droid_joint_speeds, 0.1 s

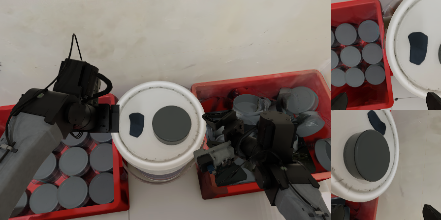R joints 1 62 29 -9 -38 -105, 286 -123 130, 58 62 -53, 53 21 82, 91. L joints -13 82 68 -57 -4 -12, 308 173 151, 33 -1 -95, 0 -100 1, 91. Camera 60 -4 718, 44 0 -90, -1 -100 0

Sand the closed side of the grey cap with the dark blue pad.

[0.01, -0.01, -0.02, 0.02, -0.01, 0.03, 0.00, -0.01, 0.00, 0.00, 0.00, 0.00, -0.01, 0.01]
